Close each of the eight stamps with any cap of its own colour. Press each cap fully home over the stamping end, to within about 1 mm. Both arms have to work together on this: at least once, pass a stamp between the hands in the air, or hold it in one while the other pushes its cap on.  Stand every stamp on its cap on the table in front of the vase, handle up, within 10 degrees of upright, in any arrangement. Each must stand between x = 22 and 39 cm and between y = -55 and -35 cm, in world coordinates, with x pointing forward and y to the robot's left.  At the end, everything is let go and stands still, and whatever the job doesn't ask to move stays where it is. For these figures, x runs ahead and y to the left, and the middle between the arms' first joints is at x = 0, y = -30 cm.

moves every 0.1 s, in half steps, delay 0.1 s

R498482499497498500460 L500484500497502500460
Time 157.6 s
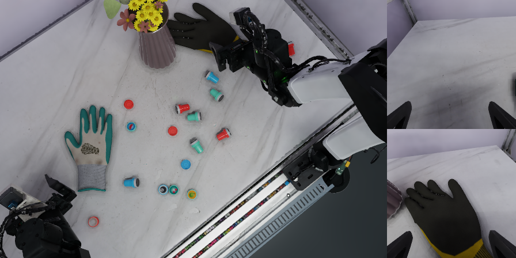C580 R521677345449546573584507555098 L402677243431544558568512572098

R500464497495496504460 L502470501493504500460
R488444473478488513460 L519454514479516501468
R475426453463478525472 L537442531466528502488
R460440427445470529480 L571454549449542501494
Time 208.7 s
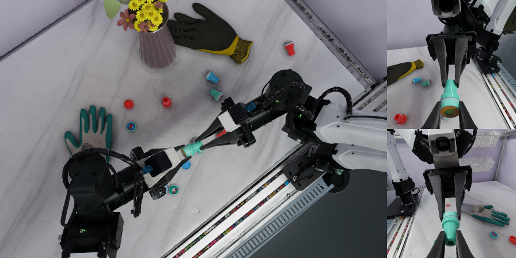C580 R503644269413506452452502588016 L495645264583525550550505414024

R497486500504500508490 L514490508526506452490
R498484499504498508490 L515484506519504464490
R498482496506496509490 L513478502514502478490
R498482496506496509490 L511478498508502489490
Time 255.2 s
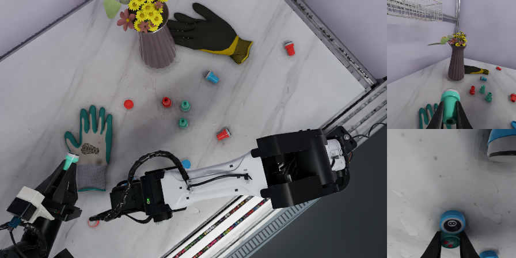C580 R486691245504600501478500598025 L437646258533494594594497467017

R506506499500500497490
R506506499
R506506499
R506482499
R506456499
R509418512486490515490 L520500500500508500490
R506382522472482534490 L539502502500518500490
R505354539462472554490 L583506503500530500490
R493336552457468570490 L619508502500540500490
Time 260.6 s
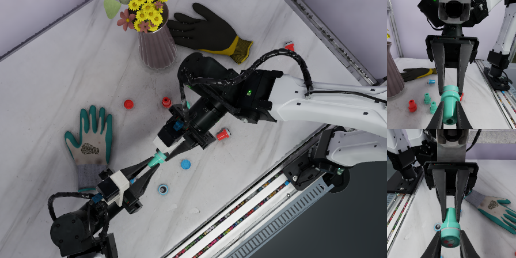C580 R484647264432541439433499574025 L480649260574496567567496426017

R492512494471498528490
R489506492466498532490 L500494500
R486500489463498535490 L500494500
R484492488473500525490 L500490500
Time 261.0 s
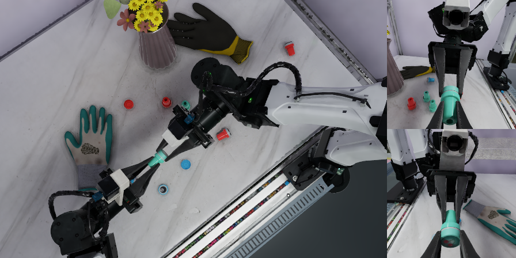C580 R484649264428525435433498574025 L479650260574497567567494426017

R487488488484500515490 L501490498506500502490
R491488488491502506490 L501490498506500502490
R493494490 L504494498
R493500490 L504500498
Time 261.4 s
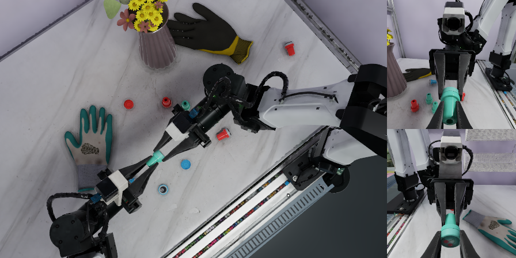C580 R482647263426510434433499574025 L479649260573496568568497427017

R493504490 L504504498
R494506488 L504506498
R496508489 L504508498
R496510489 L504508498494502498490
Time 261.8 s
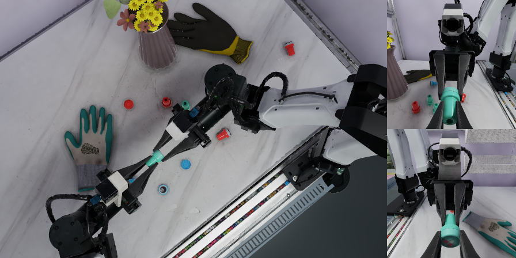C580 R482646263426509434433499575025 L479648260573495568568499427017

R496510489 L504508498494502498490
R496510489 L504508498494502498490
R496510489 L504508498494502498490
R496510489 L504508498494502498490
R496510489 L504508498494502498490
R496510489 L504510498494502498490
R496510489500498497514 L504508498494502498490
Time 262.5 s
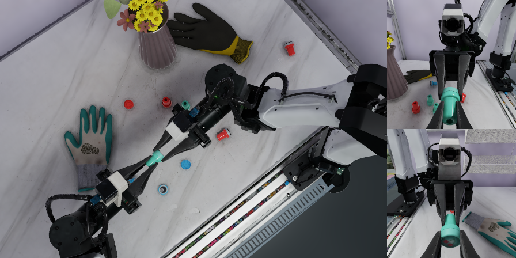C580 R482646263426508434433499575025 L479648260573495568568499427017

R496510489500498497514 L504508498494502498490
R494510491501498498511 L504510498494502498490
R496504505 L496508499
R496500512 L494508501
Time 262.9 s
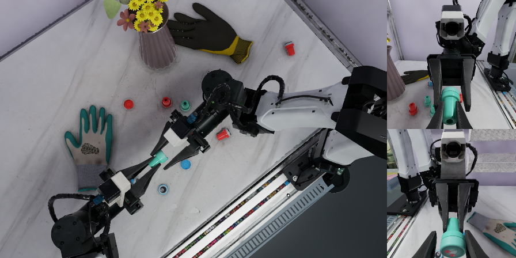C580 R482648260427509432432500573038 L480648260574495567567499426017

R497498510 L494508501
R516496522501506498510 L497508500
R532496537500508497510 L497506500
R552502567496528482506 L497504500
